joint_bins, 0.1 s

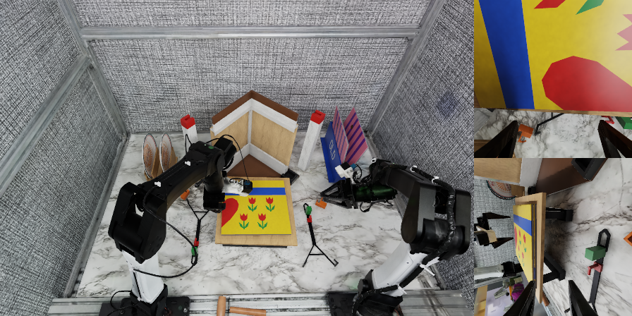R joints -15 100 61 -58 -60 -14, 308 -239 128, 19 85 -49, 3 -50 -86, 35. L joints -30 104 86 -67 1 61, 308 124 125, 7 -5 -100, -100 2 -7, 84. Camera -151 66 873, 65 -1 -76, -2 -100 0

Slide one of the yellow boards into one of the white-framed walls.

129 139 129 113 122 110 97 127 129 130 127 128 127 227
